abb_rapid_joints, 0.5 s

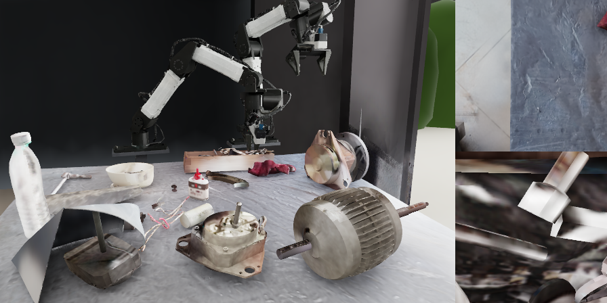R joints 58 129 105 -64 4 63, 240 140 44, 7 -1 -100, -9 -100 1, 19. L joints 32 80 100 -88 15 29, 255 339 310, 45 -2 -90, -1 -100 2, 94. Camera 1408 -282 369, -93 26 -26, 27 96 0
T_ROB_R: MoveAbsJ [58.4,129.2,104.5,-63.9,3.9,63.3], vmax, fine, tool0;
T_ROB_R: g_MoveTo 18.7;
T_ROB_L: MoveAbsJ [31.9,79.8,100.0,-87.6,14.5,29.3], vmax, fine, tool0;
T_ROB_L: g_MoveTo 94.0;

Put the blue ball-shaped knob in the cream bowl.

T_ROB_R: MoveAbsJ [58.7,128.0,116.5,-77.3,3.7,62.8], vmax, fine, tool0;
T_ROB_R: g_MoveTo 7.5;
